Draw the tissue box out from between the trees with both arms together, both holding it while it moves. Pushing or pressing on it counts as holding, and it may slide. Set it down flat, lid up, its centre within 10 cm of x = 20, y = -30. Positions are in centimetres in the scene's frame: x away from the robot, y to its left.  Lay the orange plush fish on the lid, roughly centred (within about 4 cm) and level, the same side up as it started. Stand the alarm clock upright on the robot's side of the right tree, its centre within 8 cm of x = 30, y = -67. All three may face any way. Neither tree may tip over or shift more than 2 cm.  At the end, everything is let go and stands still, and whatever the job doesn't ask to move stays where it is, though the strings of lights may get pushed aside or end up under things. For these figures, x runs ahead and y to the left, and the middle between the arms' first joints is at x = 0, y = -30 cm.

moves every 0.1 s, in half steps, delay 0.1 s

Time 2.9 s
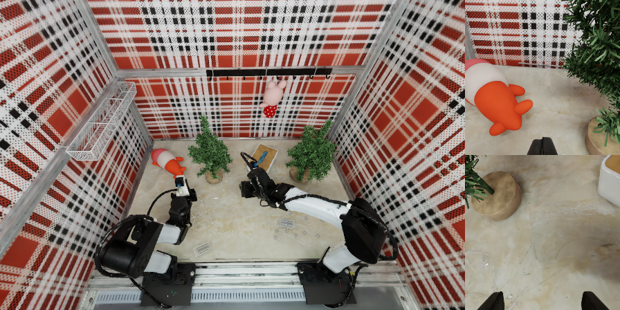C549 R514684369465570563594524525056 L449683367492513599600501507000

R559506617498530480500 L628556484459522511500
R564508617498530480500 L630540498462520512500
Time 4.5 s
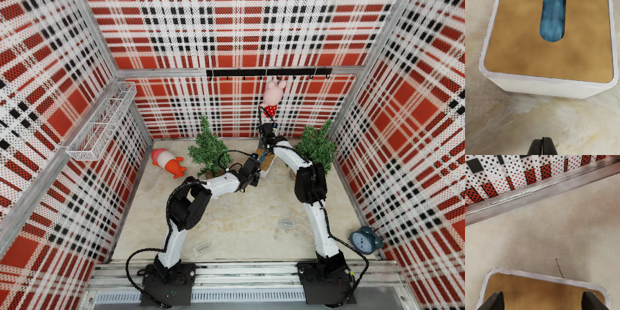C549 R549691436519570569595506468056 L523701388530574561591497458000

R511502502499506496500 L496510498493500500500
R509502503501506497500 L497506502
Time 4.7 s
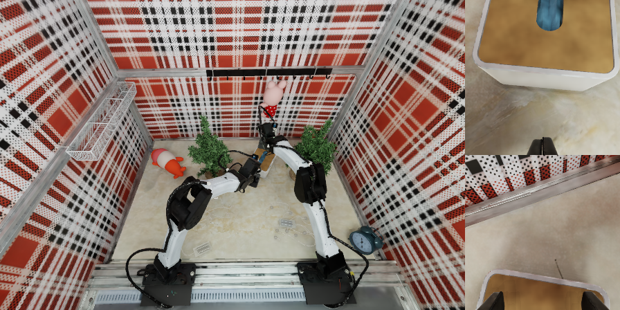C549 R549691436519570568594506468056 L523702387530574559591497458000

R509506503501506497500 L496504505
R509506503 L496502505
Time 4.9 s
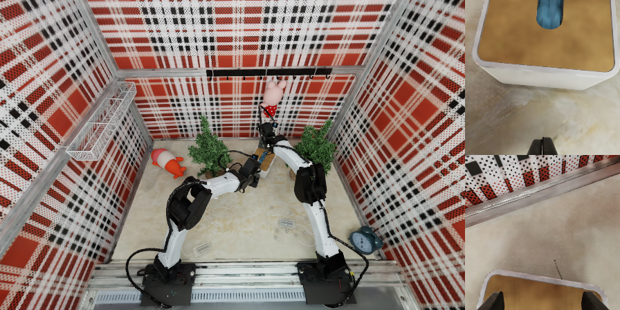C549 R550691436520570568594506467056 L523702387530575559591497458000

R507506503 L499502506
R506502501
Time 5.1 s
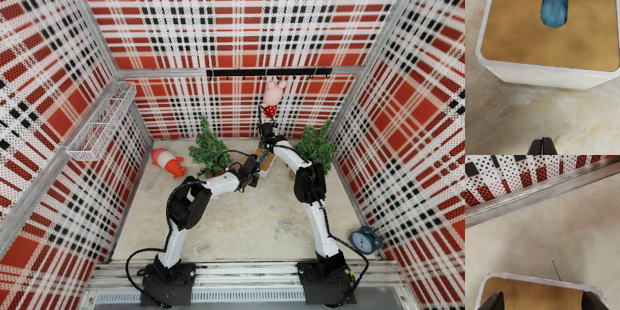C549 R550692436521570568594505466056 L522702387530575559591496459000

hold
hold
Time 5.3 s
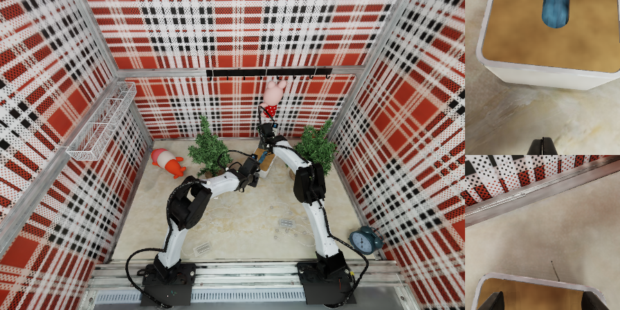C549 R550692436522570568594505465056 L522702388530576558591496459000

hold
hold
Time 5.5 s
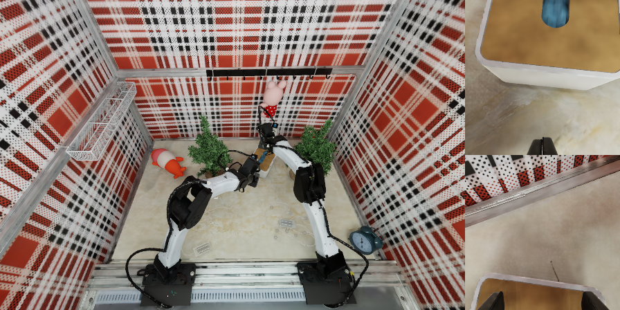C549 R551692436522570568594505465056 L523702388530576558591496459000

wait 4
R504504517 L508504509
R512510531500496500500 L516510516
R518522544 L520518522
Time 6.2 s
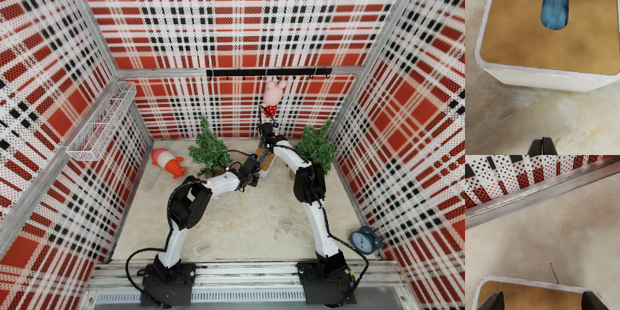C549 R551690438522569569593506464056 L524702389530575559591496459000

R521540544494494499500 L519524524
R515554536491492497500 L516522523
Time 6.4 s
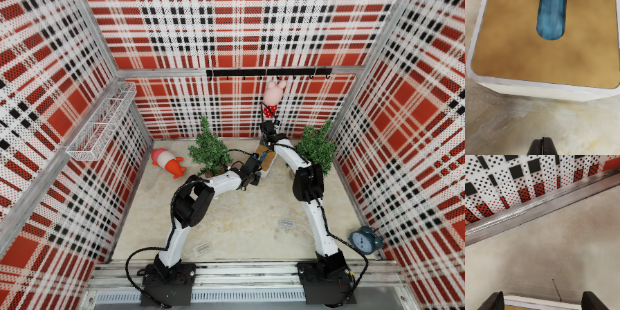C549 R554691443522567570593508463056 L526704391530575559591496459000

R507558527489490498500 L514516524
R497564509486488497500 L512508524500500500500
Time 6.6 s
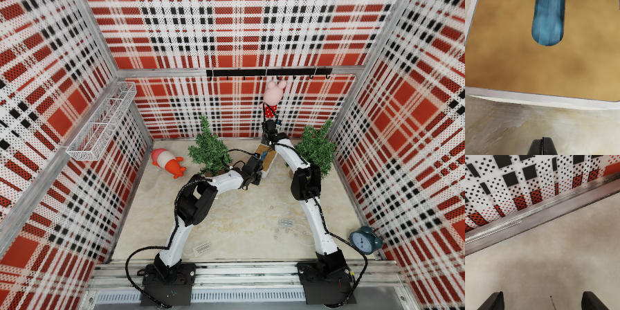C549 R556695447523568570593507463056 L527706393530575559591496459000

R490562500486488497500 L509504523
R488558494486490497500 L506502520502500499500
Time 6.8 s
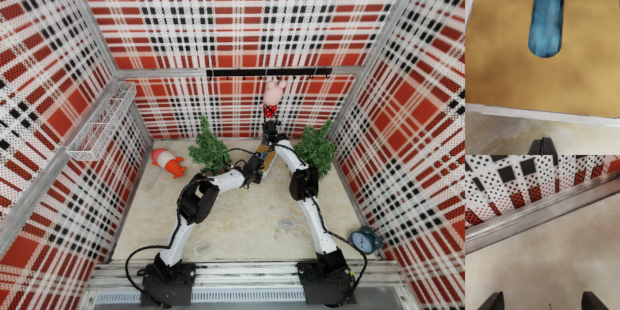C549 R556699447522569569593506464056 L529706395531575559591495459000

R488550496487490499500 L504502517
R488546494487490499500 L502504510
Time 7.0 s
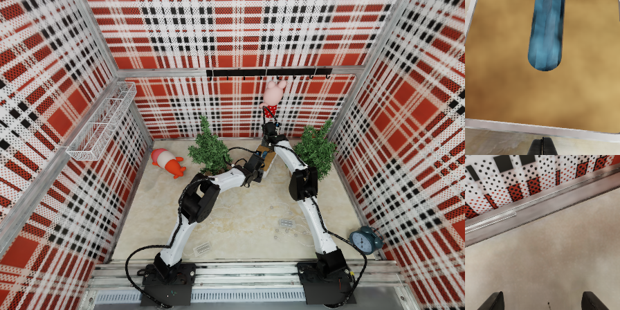C549 R556701447522571568593505465056 L529706397531574560591495459000

R489540491488490501500 L504502509
R490538485487492499500 L501500509501502502500
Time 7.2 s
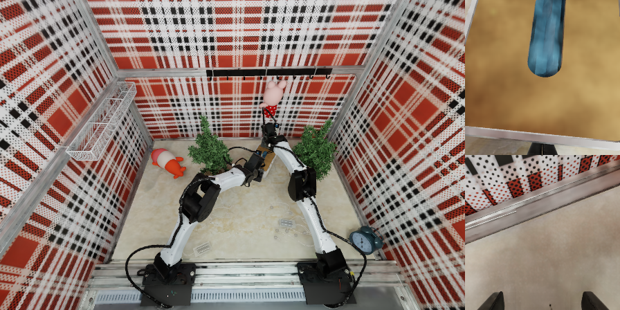C549 R555702447521571567594505465056 L530706397531574559591495459000

R489542481486490497500 L502498510
R488548476483490497500 L504496512504500499500
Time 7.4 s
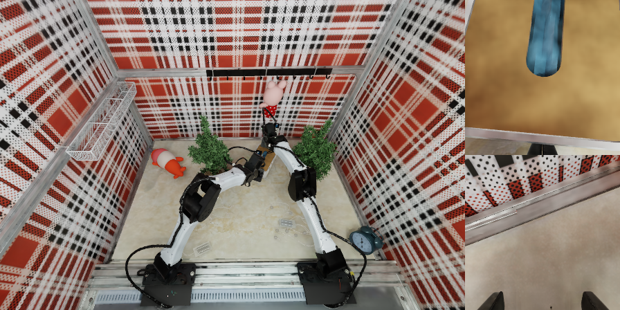C549 R555702448521570568594506465056 L530706397531575559591495459000

R488552472481490496500 L503496515
R488550469479490498500 L503494515506500498500
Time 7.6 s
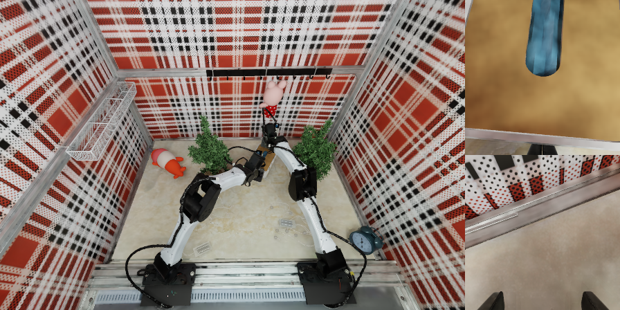C549 R556702449521569569594506465056 L530706397531575559591495459000

R488550469479490498500 L502494513506500498500
R490550468479490498500 L502492513506500498500
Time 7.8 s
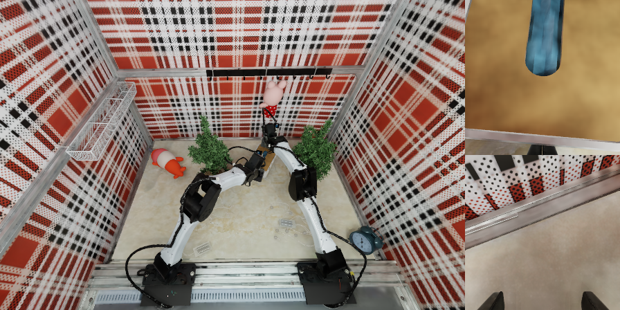C549 R556702449521569569594506465056 L530706397531575558591495459000

R488550469477490499500 L502492513506500498500
R488550469476490497500 L502492513506500498500
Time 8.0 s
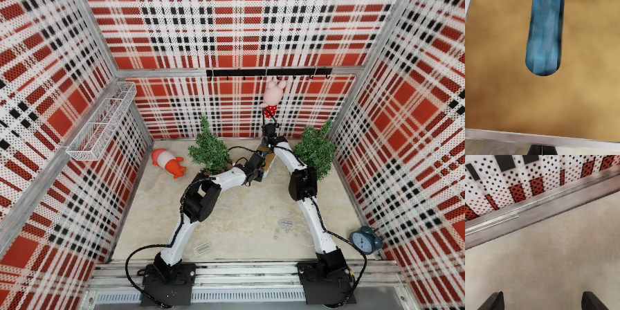C549 R556702449521569570594506466056 L530706397531575558591495459000

R487550467476490497500 L504492512506500498500
R492548471479492498500 L504492512505500497500
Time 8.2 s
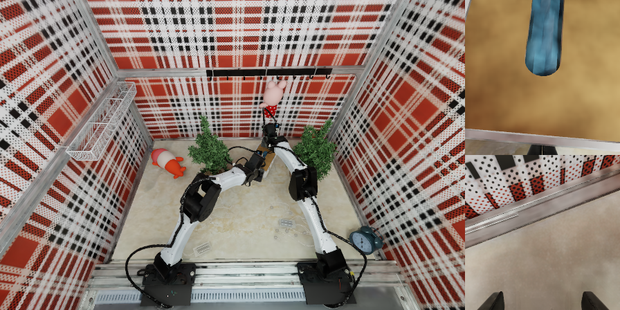C549 R556702448520570568594506466056 L530707397531575558591495459000

R493548476482494495500 L504492512505500497500
R496548476482494495500 L504492512505500497500
